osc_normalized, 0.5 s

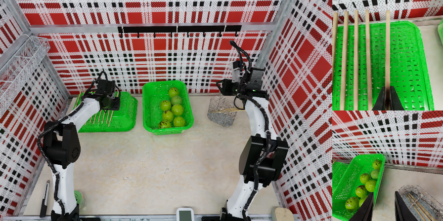R 536 -326 296, 80 40 -44, 28 -91 -32, 30. L 565 218 126, 61 -1 -79, -7 -100 -4, 6. Camera -125 -70 903, 64 0 -77, -1 -100 -1

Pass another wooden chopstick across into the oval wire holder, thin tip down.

[-0.165, 0.744, 0.112, 0.309, 0.335, 0.221, 0.36, -0.413, -0.402, 0.269, 0.099, -0.449, -0.466, 1.00]
